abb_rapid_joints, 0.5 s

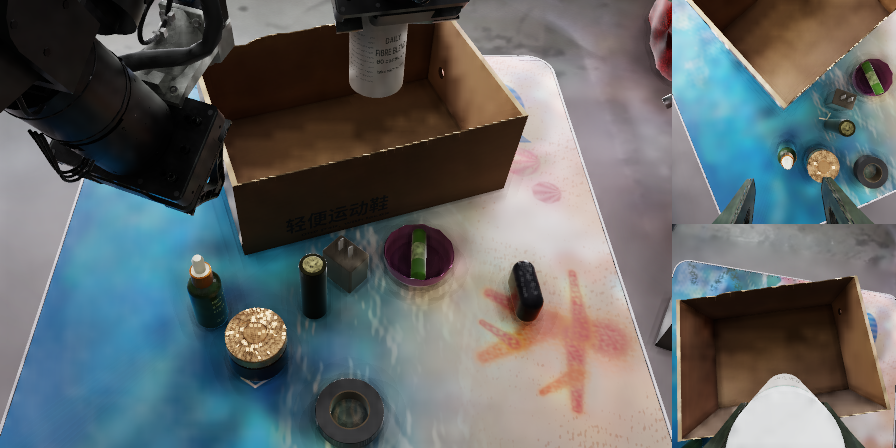R joints 31 106 105 -56 12 17, 419 -14 226, 57 10 -82, 19 -98 1, 50. L joints -19 67 63 -58 2 4, 263 137 187, 43 -18 -89, -38 -92 0, 48. Camera -81 21 554, 63 0 -78, 1 -100 0
T_ROB_R: MoveAbsJ [31.3,106.3,105.0,-55.6,12.0,17.1], vmax, fine, tool0;
T_ROB_R: g_MoveTo 50.2;
T_ROB_L: MoveAbsJ [-18.5,67.5,63.1,-58.3,2.0,3.7], vmax, fine, tool0;
T_ROB_L: g_MoveTo 48.1;

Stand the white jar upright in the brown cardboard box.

T_ROB_R: MoveAbsJ [26.0,117.9,120.9,-58.2,13.8,18.3], vmax, fine, tool0;
T_ROB_R: g_MoveTo 36.1;
T_ROB_L: MoveAbsJ [-25.5,68.2,58.2,-50.9,1.2,2.3], vmax, fine, tool0;
T_ROB_L: g_MoveTo 47.6;
